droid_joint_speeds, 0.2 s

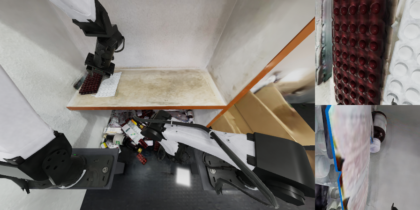R joints 61 204 76 22 75 23, 204 -200 41, 80 -54 -25, 14 -24 96, 46. L joints -7 115 75 -50 -38 -15, 366 293 416, 7 62 -78, 17 -78 -60, 41. Camera 1 1 688, 58 1 -81, 0 -100 -1

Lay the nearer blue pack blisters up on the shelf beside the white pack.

[-0.22, 0.04, -0.17, 0.92, -0.02, -0.76, 0.50, -0.11, -0.06, 0.27, -0.41, 0.01, -0.17, 0.54]
